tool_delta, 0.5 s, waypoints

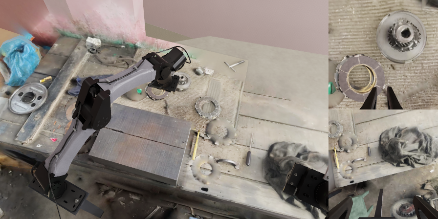R 338 538 126, 21 88 43, 89 2 -46, 92. L 14 786 601, 12 92 38, 94 2 -33, 17. Camera 861, 0 85 52, 100 0 0

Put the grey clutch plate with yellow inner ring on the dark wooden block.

R500500500 L496505523502503499499
